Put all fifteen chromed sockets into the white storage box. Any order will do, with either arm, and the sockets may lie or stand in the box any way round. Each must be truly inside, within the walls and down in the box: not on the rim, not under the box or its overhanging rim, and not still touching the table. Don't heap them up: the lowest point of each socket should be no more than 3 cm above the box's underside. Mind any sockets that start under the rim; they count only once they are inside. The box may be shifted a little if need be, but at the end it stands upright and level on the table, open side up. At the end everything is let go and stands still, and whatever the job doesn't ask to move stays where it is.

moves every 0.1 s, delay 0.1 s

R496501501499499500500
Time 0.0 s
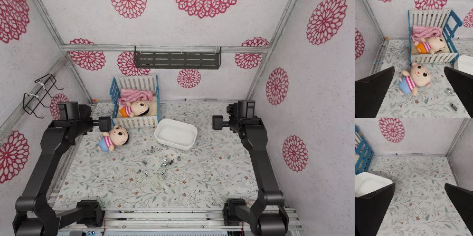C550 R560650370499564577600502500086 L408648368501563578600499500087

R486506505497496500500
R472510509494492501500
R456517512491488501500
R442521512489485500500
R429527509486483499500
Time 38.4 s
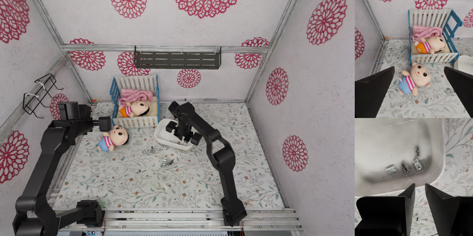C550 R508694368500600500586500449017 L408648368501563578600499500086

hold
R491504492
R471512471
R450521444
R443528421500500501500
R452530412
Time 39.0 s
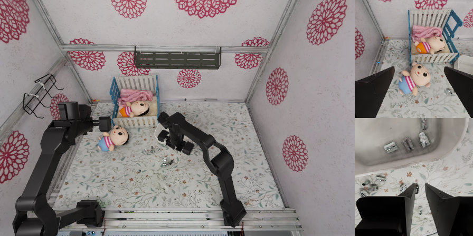C550 R495700352500600500587500450017 L408648368501563578600499500086

R468527420499500501500
R484518447
R495507478
R499501496
hold
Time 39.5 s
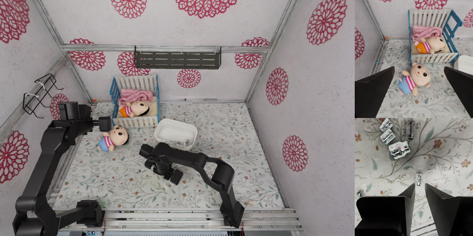C550 R484709325500600500586500450017 L408648368501563578600499500086

hold
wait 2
R500505500500500500508
R500509500500500500508
R500510500
R499509500
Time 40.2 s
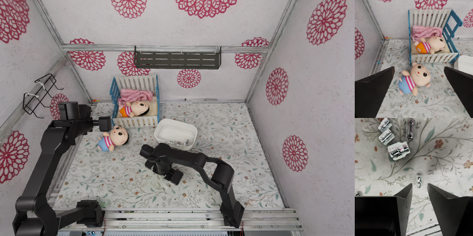C550 R484712325500600500586500450026 L408648368501563578600499500086

R499508500
R500508499
R500507499
R500505499
R500505500
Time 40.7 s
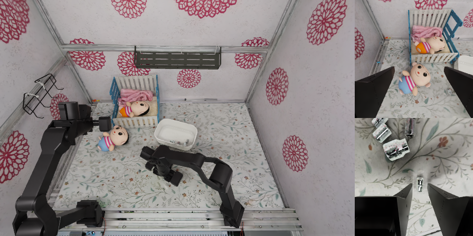C550 R484715325500600500586500450025 L408648368501563578600499500086

R500506500
R500505500
R499504500
R500503500500500500474
R500502500500500500474
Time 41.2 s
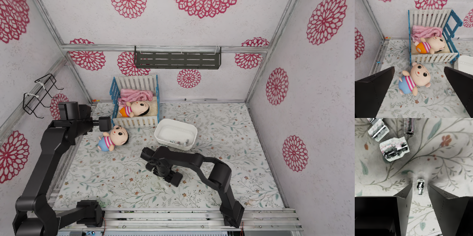C550 R484717325500600500586500450011 L408648368501563578600499500086

R500500500500500500489
R500500499500500500491
R500494499500500500491
R501489500500500500491
R500489500
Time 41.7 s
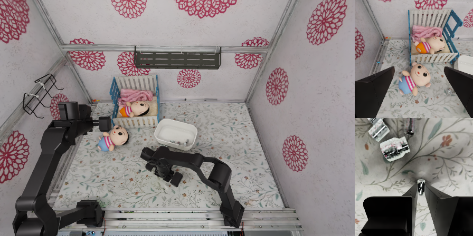C550 R484715325500600500586501450009 L408648368501563578600499500086

R499494500
R499498500
hold
hold
R500497505
R502492516500504500491
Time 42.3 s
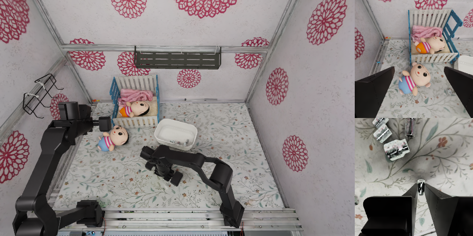C550 R484714326500600500586500450009 L408648368501563578600499500086

R504486532500509500491
R509481545500513500491
R515475555500515501491
R522473559500517500491
R530472559500518500491
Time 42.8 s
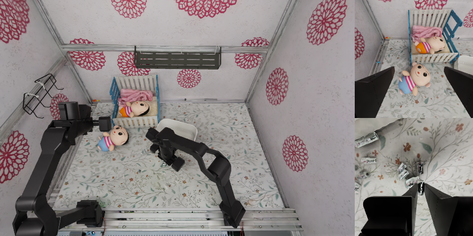C550 R488705345500600500575501434009 L408648368501563578600499500086

R536473555500517500491
R538475549500516500491
R537480540500514500491
R531484529500511500491
R519491516500507500491
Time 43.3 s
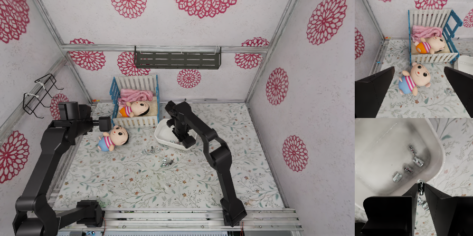C550 R506693370500600500554500416009 L408648368501563578600499500086

R507496506
hold
hold
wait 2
R503514512500502500491
R513545537500506500491
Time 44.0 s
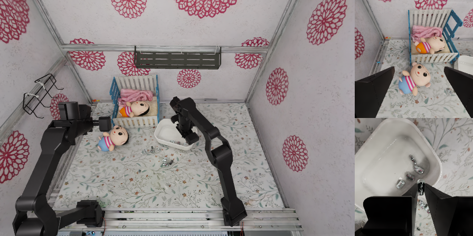C550 R509693374500600500551500414009 L408648368501563578600499500086

R525571553500510500491
R526563545500510500491
R513531521500505500491
R502505504
R499498500
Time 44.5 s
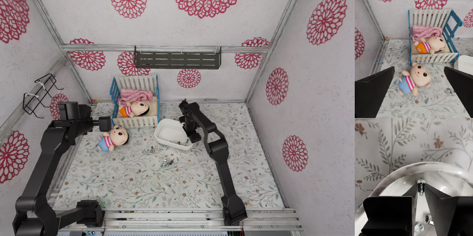C550 R517716389500600500540500409009 L408648368501563578600499500086

hold
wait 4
R499499500500500500514
R499498500500500500510
R500499500500500500509
hold
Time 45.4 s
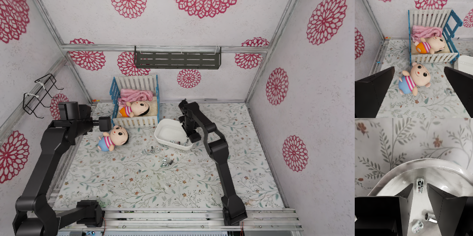C550 R517715390500600500540500409019 L408648368501563578600499500086

hold
hold
hold
R484476489502494501500
R456432465505484502500
R449419456506481503500
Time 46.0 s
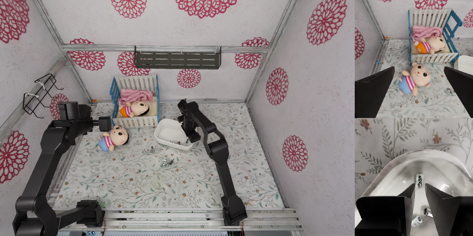C550 R510705385499600503548503412017 L408648368501563578600499500086

R472452472503489502500
R496489493
R502502501
hold
hold
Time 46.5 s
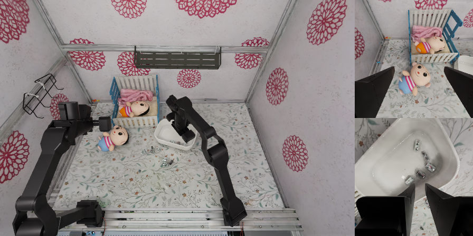C550 R503692377497600505557506418017 L408648368501563578600499500086

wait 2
R493501498501498499500
R473506489501492499500
R448513475502484498500
R429519461503478498500
R420523447504474498500
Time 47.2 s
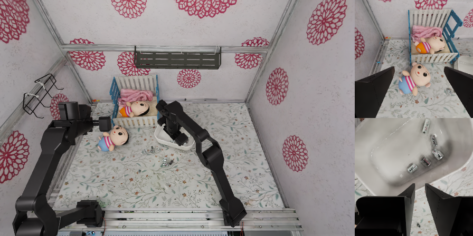C550 R485696369497600507571507430017 L408648368501563578600499500086

R420524435504472498500
R426524429504473498500
R438522431504476498500
R455517442504481499500
R474511462502488499500
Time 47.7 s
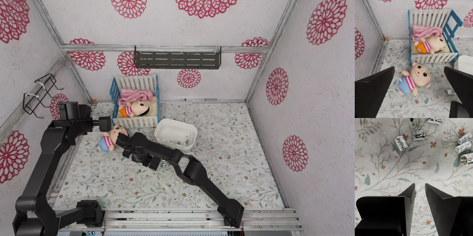C550 R452707336496599513594508468017 L408648368501563578600499500086

R490505485501495500500
R499501498
hold
hold
hold
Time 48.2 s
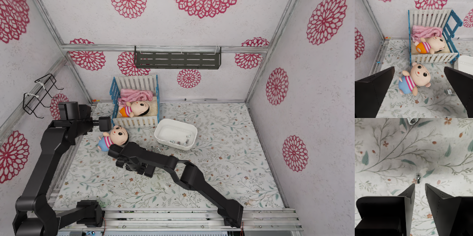C550 R450708333495599514595509471017 L408648368501563578600499500086

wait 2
R499505501503501499507
R498509501506502498507
R499511501506503498500
R499509501505504498500
R499507501504502499500
